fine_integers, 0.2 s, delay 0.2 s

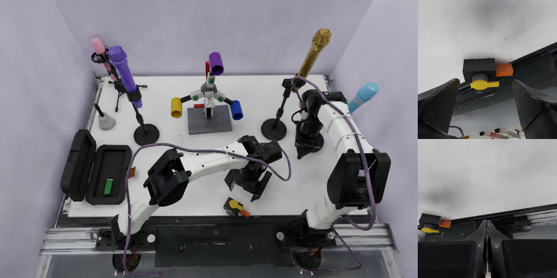R 249 -299 151, -1 0 -100, -23 -97 0, 0. L 141 -99 78, -3 -6 -100, -51 -86 7, 79. Camera -157 12 948, 51 1 -86, -1 -100 -1
24943,-29882,15103,-31174,3653,148,0,14120,-9900,7823,29642,-8158,-187,7927

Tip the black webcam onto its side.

24943,-29882,15103,-31174,3653,148,0,13189,-8253,5921,30449,-8656,-1252,7956
